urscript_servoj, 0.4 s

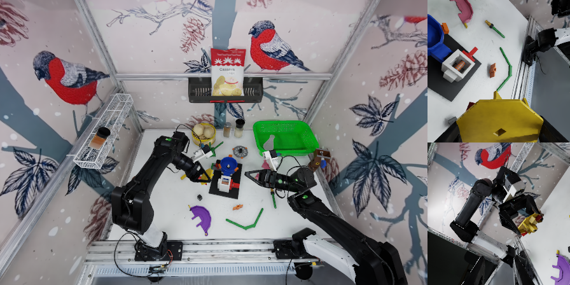R joints 22 55 29 35 -55 67, 209 -71 310, 21 97 10, 50 -3 -86, 31. L joints -16 92 86 -80 51 40, 247 101 231, -18 -75 -64, -78 -29 56, 75. Camera -127 74 901, 65 -1 -76, -1 -100 1
servoj([0.3847, 0.9564, 0.5094, 0.6112, -0.9601, 1.1758]) # right
rq_move(169) # right
servoj([-0.2754, 1.6140, 1.5000, -1.3993, 0.8828, 0.6976]) # left
rq_move(47) # left

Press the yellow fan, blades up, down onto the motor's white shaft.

servoj([0.4391, 0.9996, 0.4900, 0.8338, -0.8675, 1.3292]) # right
rq_move(171) # right
servoj([-0.3608, 1.4176, 1.3388, -0.9458, 1.1422, 0.0829]) # left
rq_move(162) # left
